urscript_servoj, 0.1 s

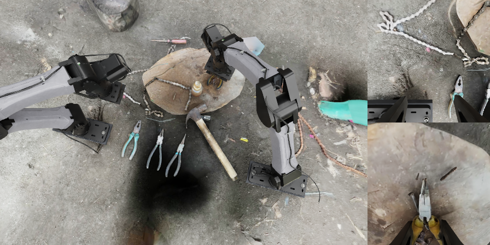R joints 43 131 101 -57 7 55, 339 -78 17, 11 -5 -99, -22 -98 3, 38. L joints -45 59 44 -69 -5 -44, 129 269 109, 13 0 -99, -1 -100 0, 63. Camera -97 -49 979, 21 6 -98, 26 -97 0
servoj([0.7491, 2.2795, 1.7691, -1.0003, 0.1227, 0.9556]) # right
rq_move(149) # right
servoj([-0.7793, 1.0352, 0.7706, -1.1995, -0.0828, -0.7658]) # left
rq_move(80) # left

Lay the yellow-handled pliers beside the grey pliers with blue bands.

servoj([0.7481, 2.1233, 1.7742, -1.1460, 0.1166, 0.9424]) # right
rq_move(255) # right
rq_move(77) # left
